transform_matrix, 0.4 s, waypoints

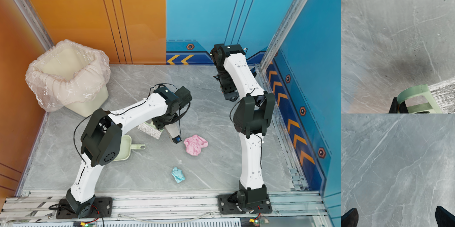R 451 -301 140, 5 -40 -92, -99 -12 -1, 91. L 325 10 80, 23 13 -96, -51 86 -1, 4. Camera -110 1 851, 53 -3 -85, -3 -100 2
right matrix: 0.103 -0.993 0.052 0.451 -0.909 -0.115 -0.400 -0.301 0.403 -0.006 -0.915 0.140; gripper: 0.091
left matrix: -0.829 -0.508 0.234 0.325 -0.491 0.862 0.129 0.010 -0.267 -0.008 -0.964 0.080; gripper: 0.004

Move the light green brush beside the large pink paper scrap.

right matrix: 0.102 -0.994 0.051 0.451 -0.909 -0.113 -0.401 -0.301 0.404 -0.005 -0.915 0.141
left matrix: -0.908 -0.334 0.255 0.302 -0.323 0.943 0.085 -0.046 -0.269 -0.005 -0.963 0.071; gripper: 0.000
